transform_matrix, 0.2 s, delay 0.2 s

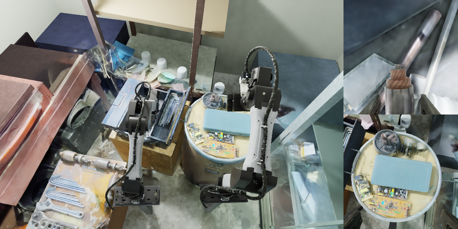R 280 -252 455, 50 -3 -87, -3 -100 1, 93. L 511 179 43, 36 28 -89, 63 -77 1, 49. Camera -184 31 1135, 53 0 -85, -3 -100 -1
right matrix: 0.867 -0.028 0.497 0.280 -0.018 -1.000 -0.025 -0.252 0.497 0.013 -0.867 0.455; gripper: 0.093
left matrix: 0.685 0.634 0.359 0.511 0.570 -0.773 0.278 0.179 0.454 0.015 -0.891 0.043; gripper: 0.049

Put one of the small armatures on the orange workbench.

left matrix: 0.685 0.634 0.358 0.510 0.570 -0.773 0.278 0.179 0.453 0.014 -0.891 0.042; gripper: 0.042
